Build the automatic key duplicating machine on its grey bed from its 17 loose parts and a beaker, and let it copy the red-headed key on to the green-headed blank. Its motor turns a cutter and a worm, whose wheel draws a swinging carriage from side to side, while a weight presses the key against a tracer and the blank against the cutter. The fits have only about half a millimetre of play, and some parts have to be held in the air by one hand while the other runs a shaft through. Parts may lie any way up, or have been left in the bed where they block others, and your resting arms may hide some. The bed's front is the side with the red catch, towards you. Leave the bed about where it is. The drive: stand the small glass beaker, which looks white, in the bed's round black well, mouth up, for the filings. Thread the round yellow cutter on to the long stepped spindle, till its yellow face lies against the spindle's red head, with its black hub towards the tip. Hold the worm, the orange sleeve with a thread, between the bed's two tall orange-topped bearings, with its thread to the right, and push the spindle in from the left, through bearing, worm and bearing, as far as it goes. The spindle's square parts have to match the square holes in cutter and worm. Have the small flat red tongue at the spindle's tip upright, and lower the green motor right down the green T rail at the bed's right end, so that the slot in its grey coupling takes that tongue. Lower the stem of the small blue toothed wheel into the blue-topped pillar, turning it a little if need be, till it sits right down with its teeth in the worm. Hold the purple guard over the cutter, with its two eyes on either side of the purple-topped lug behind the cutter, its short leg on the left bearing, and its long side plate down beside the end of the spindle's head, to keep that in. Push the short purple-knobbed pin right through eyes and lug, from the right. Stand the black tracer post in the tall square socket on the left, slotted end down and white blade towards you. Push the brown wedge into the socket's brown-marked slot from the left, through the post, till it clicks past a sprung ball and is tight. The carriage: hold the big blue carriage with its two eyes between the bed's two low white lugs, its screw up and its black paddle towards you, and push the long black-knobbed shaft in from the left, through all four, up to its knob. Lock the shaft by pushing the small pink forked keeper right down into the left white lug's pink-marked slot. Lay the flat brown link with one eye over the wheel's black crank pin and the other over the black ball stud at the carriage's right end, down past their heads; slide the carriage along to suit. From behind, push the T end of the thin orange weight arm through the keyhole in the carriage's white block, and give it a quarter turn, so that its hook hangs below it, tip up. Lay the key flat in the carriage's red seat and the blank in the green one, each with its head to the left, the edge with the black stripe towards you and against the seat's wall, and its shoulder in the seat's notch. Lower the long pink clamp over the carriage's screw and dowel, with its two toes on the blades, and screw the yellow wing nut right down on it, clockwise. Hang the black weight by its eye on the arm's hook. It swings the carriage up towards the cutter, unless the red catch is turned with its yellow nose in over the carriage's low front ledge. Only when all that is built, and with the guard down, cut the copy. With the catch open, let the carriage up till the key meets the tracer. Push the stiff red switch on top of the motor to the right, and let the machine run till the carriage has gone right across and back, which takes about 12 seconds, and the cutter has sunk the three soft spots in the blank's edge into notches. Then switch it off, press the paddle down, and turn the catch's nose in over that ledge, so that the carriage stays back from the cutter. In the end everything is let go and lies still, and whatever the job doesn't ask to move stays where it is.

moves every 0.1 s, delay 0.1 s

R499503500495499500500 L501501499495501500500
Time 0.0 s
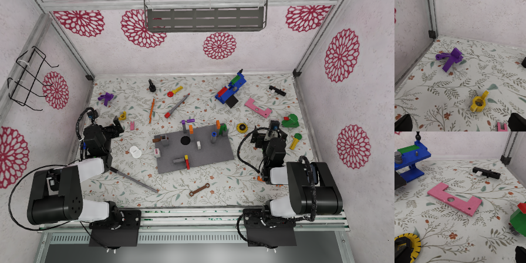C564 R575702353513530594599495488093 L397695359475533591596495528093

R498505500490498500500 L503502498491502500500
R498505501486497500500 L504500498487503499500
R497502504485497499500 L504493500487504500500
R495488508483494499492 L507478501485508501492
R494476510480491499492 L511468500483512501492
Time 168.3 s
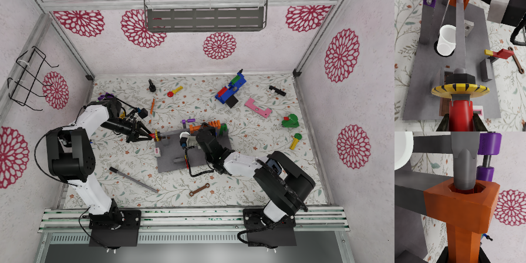C564 R504699353482543588491410542020 L449699339580559491518462409021

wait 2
L501500501
L502500501
L503499501
L503499501
L504500501
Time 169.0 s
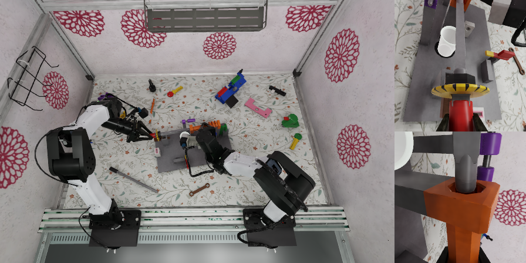C564 R504699353482543588491410542020 L449699340581559491518462409021

L504500501
L505500501
L505500500
L503499500
L502499500
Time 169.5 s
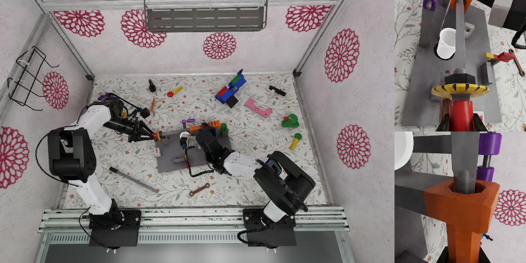C564 R504699353482543588491410542020 L451699340580559491518462409021

hold
hold
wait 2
R500500500500500500509
hold
hold
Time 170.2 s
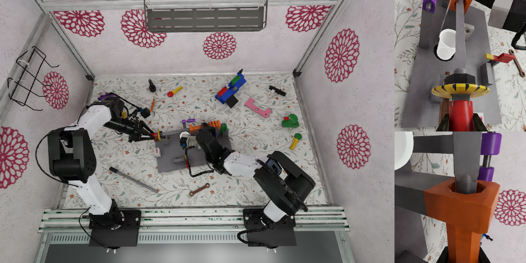C564 R504699353482543588491410542020 L451699340580559491518462409021

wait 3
L505501503
L509501505501500500490
L511501506
L509501504502499500490
L507501503
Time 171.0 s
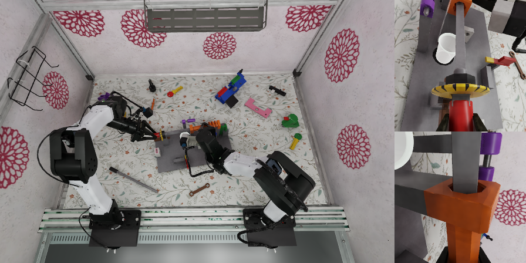C564 R504699353482543588491410542021 L454699340581559491517463409021

L505500501500499500490
L506499501499500500490
L506500502
L508500504
L506500504
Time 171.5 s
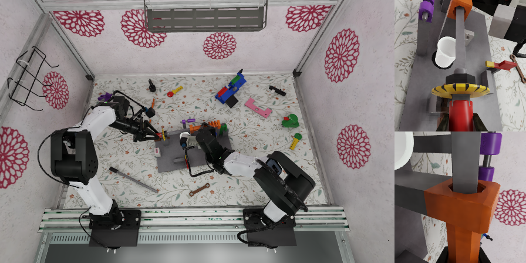C564 R504699353482543588491410542021 L456699340581558492518462409021

L504500504
L502500503
L502500503
L502500503
L501500503
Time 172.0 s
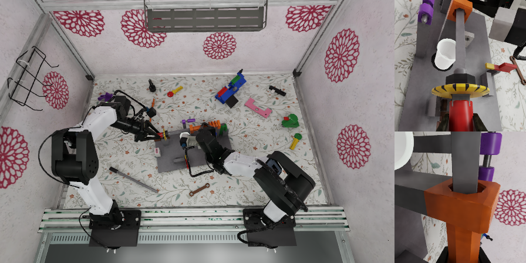C564 R504699353482543588491410542021 L457699340581558492518462409021

L501500504
L501500503
L501501503
L500502502
L500502501
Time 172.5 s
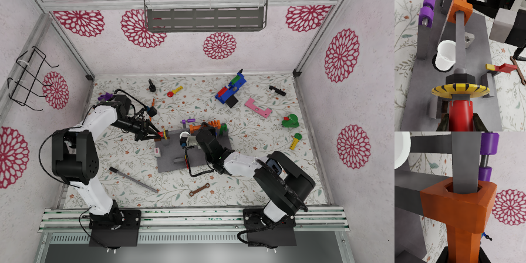C564 R504699353482542589491409542021 L458698341580559491518463409021

L499502501
L499502501
L499502500
hold
hold
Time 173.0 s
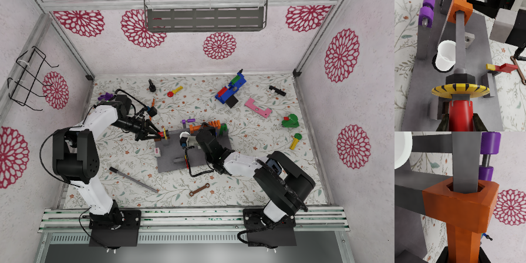C564 R504699353482543589491410542021 L458699341580559491517463409021

hold
L504501502
L507501503500499499490
L509501504
L509500503500498499490
L511500503
L512500503
L512500502501499500490
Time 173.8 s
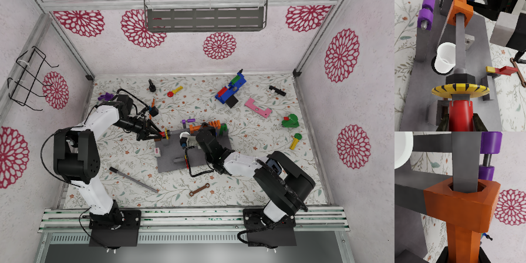C564 R505699353482543589491410542021 L459699341581558491517462409021

L510500501
L507500501
L503500500
L502499500
hold
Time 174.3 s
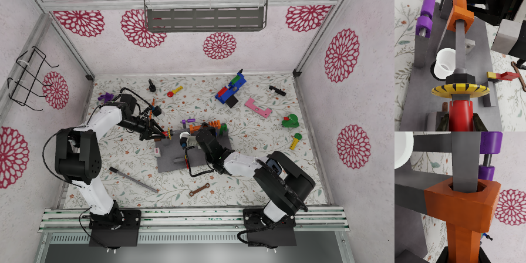C564 R505699353482543588491410542021 L462699342581558491517462409021

hold
hold
hold
hold
hold
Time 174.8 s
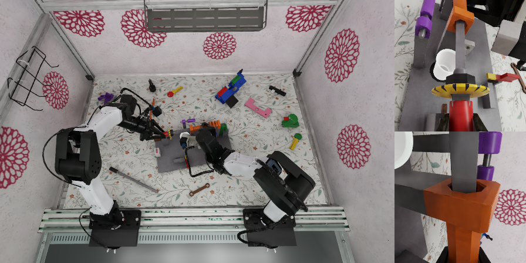C564 R505699353482543589491410542021 L463699342581557491518461410021

hold
hold
hold
L498500500
hold
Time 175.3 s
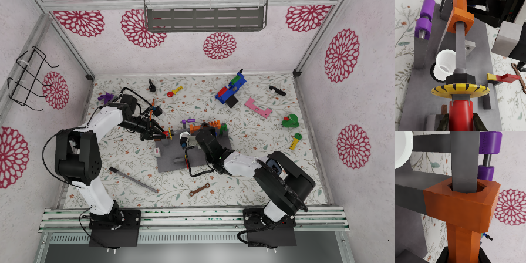C564 R505699353482543589491410542021 L463699342581558492518462409021

hold
L503500502
L507500504
L510500505
L511500505
L511499505
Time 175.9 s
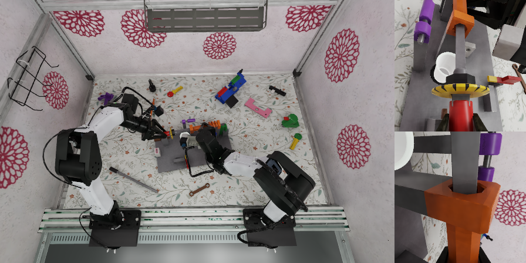C564 R504699353482543588491410542021 L464699342581558492518462409021

L510499505
L510500504
L511500504
L509500503
L506500503
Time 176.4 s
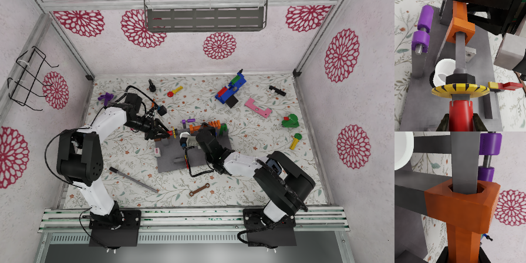C564 R504699353482543588491410542021 L468699343581558492518462409021

L504500502
L503500502
L502500502
L502500502
L502500502
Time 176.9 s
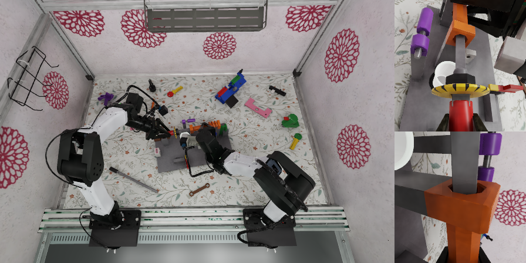C564 R504699353482543588491410542021 L468699343581558492519462409021

L501500502
L501500502
hold
hold
hold
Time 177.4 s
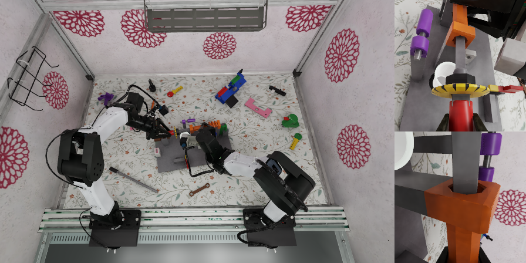C564 R504699353482543588491410542021 L469699343580559492519462409021

hold
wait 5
L505501503
L508501504
L510500505500500498490
L510500504
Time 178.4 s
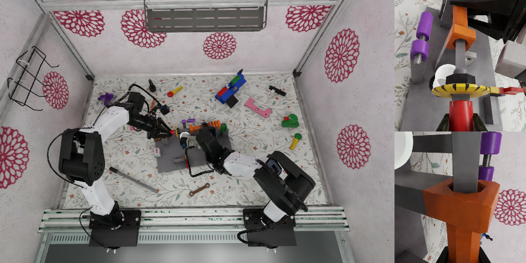C564 R505699353482543589491410542021 L470699343580559492518462409021

L510500503
L508500503
L508500502
L508500501
L507500501
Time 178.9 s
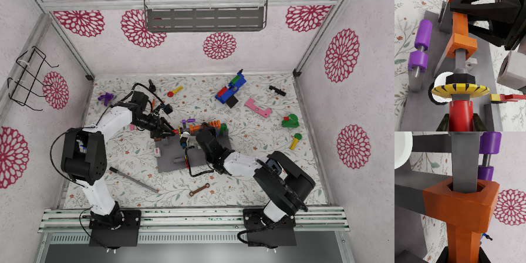C564 R505699353482543589491410542021 L473699344581558491518462409021

L505500501
L502500501
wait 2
L503500502502500500490
L505500503503500500490
L506500503504500500490
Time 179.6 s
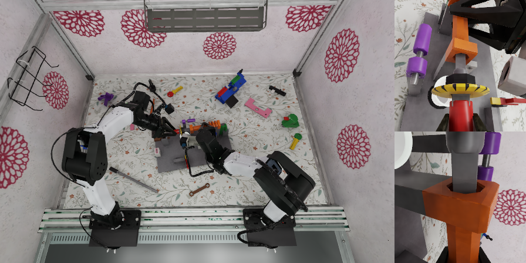C564 R504699353482543589491410542021 L475699344581558492518462409021

L506501503503500500490
L505500500500500499490
L504499498497500499490
L506499500499500499490
L507500501
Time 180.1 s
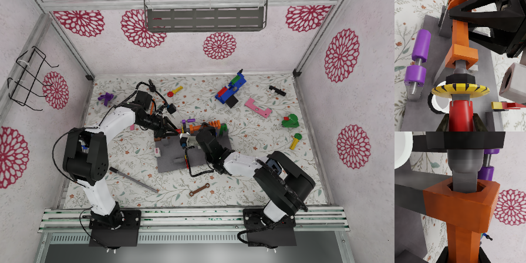C564 R505699353482543589491410542021 L477699345581558492518463409021

L506499501
L504499501
L503499501
L502499501
L502499501
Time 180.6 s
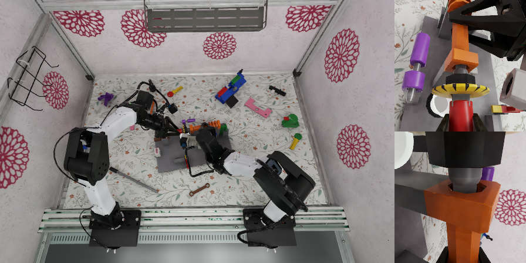C564 R505699353482543588491410542021 L478699345581558492518462409021

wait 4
L503500501502500499490
L505500502504499499490
L506499501502499499490
L505499499499499499490
L507499500
L509498502499500498490
L511499503501500499490
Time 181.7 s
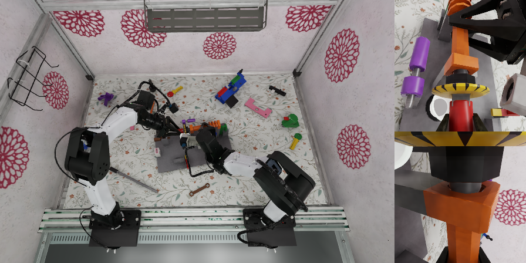C564 R505699353482543588491410542021 L479699345582557492518461410021

L512500503502500499490
L512500503
L512500503
L511500503
L510500502
L510500502
L510500502
L510500503
L510500503
L510500502
L510500502
L510500502
L510500502
L510500502
L508501504505500500490
L505502505507500500490
L505501502506500500490
L504501500504500500490
L504500500501500500490
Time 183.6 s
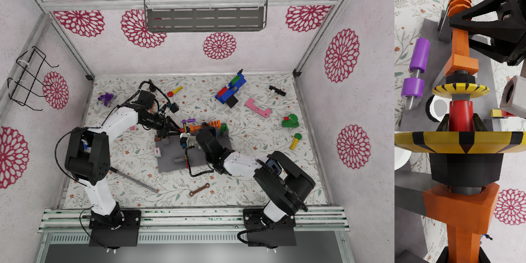C564 R505699353482543589491410542021 L480699345582557492518461410021

L504499500499500499490
L505499503
L505499505499499499490
L506500504501500499490
L506501502504500500490
L503502500505500501490
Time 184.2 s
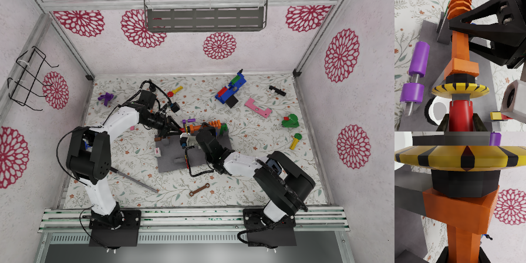C564 R505699353482543589491410542020 L481699346582556491518460410021

L501502499506500501490
L498501500504499501490
L497501501502499501490
L497501501
L497501500
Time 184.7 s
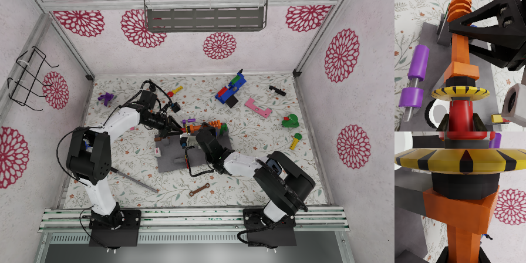C564 R505699353482543589491410542020 L481699346583556492518461410021

L497501500
L497501500
L497501500
L497501500
L498501500
L498501500
L498501500
hold
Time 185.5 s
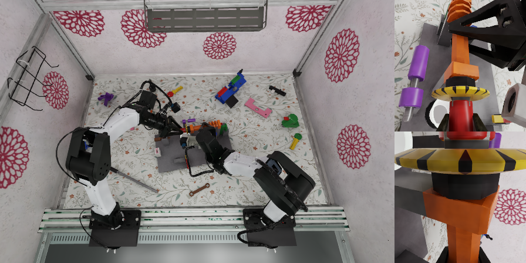C564 R505699353482543589491410542020 L481699346583556492518462409021

hold
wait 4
R500500500500500499518
R500500500500500499518
R501499501500500500511
R501498501
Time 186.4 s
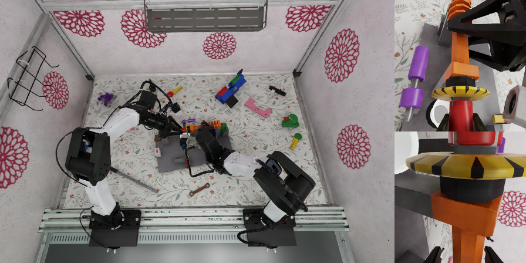C564 R504699353481544588490410543038 L481699346583556493517463409021

R501498502
R502497502
R506496493500502500500
R510494483499503499500
R514491470498504498500
R515486461497504498500
R513490471498504499500
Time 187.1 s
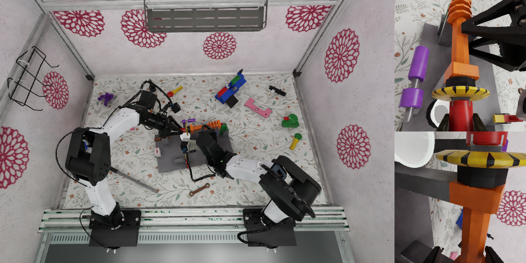C564 R505698347481546587488411544038 L481699346582556493517463409021

R518489478493506501500
R523490482487508502500
R530483492484511506500
R531473504483513511500
R535474512482516514500
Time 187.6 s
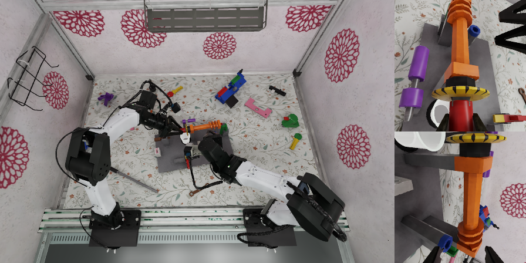C564 R511691340485554583492416553038 L481699346582556493518463409021

R536481510480516514500
R536488503479515514500
R535489499479515514500
R535488495480515515500
R534485493481516516500
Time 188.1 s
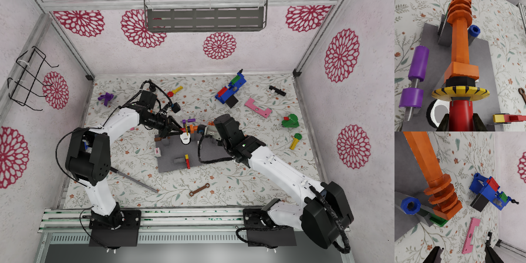C564 R526683346492568573518429568038 L481699346582556493518463409021

R533485490481516517500
R532484488482517517500
R530485484483517517500
R528485481483517517500
R527484479484517518500
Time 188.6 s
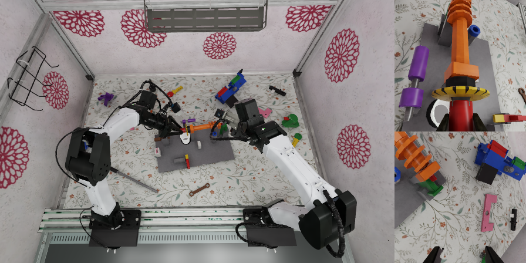C564 R540678346494580559545449573038 L481699346582556493518463409021

R525483478484517518500
R523483476485517518500
R521483475485517519500
R519483473485518519500
R517483472486518519500
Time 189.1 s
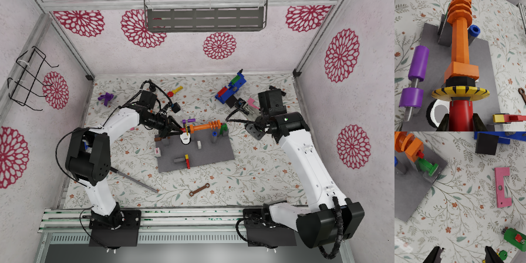C564 R552672341490587547569472567038 L481699346582556493518463409021

R514483471486518520500
R512483470486518520500
R510482470487518520500
R507482470488518520500
R506483471489517520500
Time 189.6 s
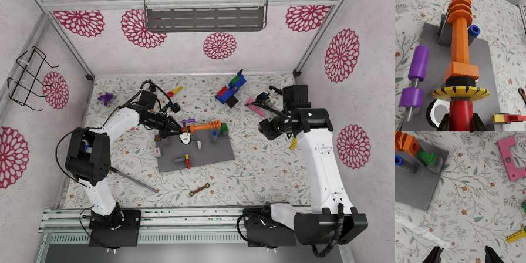C564 R560666334482591538587496550038 L481699346582556493518463409021

R505483472490517519500
R502485477492514516500
R499488481494511514500
R497491485496508511500
R498493487497507509500
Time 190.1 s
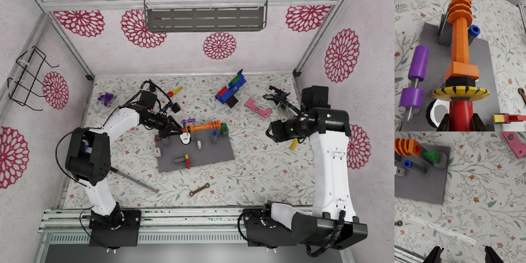C564 R565663328475590535594514532038 L481699346582556493518463409021

R499494488497506508500
R498495490497505507500
R497496491497503506500
R495496493498502505500
R495496494498501505500
